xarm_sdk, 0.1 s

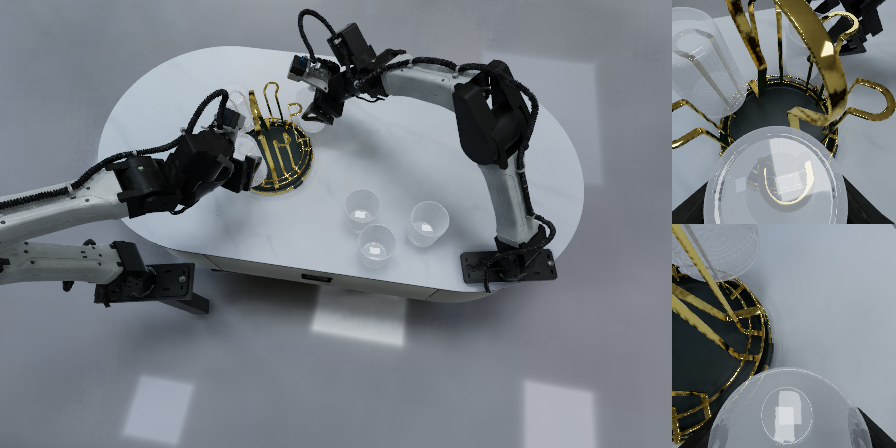R 396 22 86, 19 70 -69, 97 -22 4, 77. L 218 157 161, 69 -33 -64, -45 -89 -2, 70. Camera -196 -29 854, 35 0 -94, -4 -100 -2
right.set_servo_cartesian([396.2, 21.7, 85.5, 176.4, -46.6, 79.6])
right.set_gripper_position(694)
left.set_servo_cartesian([218.1, 156.6, 160.6, -178.2, -50.4, -28.1])
left.set_gripper_position(635)

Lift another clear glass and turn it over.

right.set_servo_cartesian([384.1, -6.0, 125.2, 154.6, -50.8, 99.6])
right.set_gripper_position(631)
left.set_servo_cartesian([217.1, 150.8, 147.9, -179.5, -51.6, -28.0])
left.set_gripper_position(570)
